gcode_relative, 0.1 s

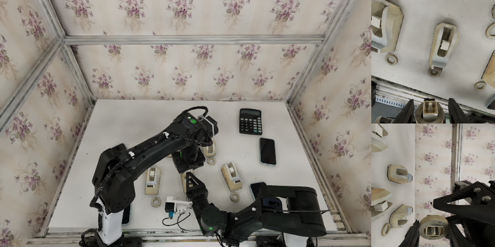R 198 35 158, 94 35 -1, 0 2 100, 37. L 229 43 167, -1 4 -100, 35 -94 -4, 44. Camera -135 59 870, 64 -2 -77, -1 -100 1

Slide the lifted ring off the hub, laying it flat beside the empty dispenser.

T1 G91 G1 X0.0 Y0.0 Z0.0 A0.0 B0.0 C0.0 S26.2
T2 G91 G1 X0.2 Y0.4 Z-0.2 A0.0 B0.0 C0.0 S43.7
